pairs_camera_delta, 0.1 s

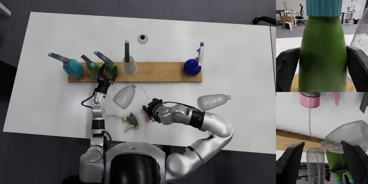R 49 53 763, -32 -20 93, -84 51 -18, 49. L -135 -122 791, 27 -95 16, 96 26 -10, 51. Camera 859, -2 -20 -98

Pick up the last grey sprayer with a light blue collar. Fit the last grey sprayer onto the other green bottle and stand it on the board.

R: position x=+7 y=+11 z=+9 rotation rx=-3.0 ry=+3.1 rz=+0.9 grip=+1 | L: position x=+8 y=+0 z=+0 rotation rx=+0.6 ry=+0.3 rz=+1.1 grip=-40
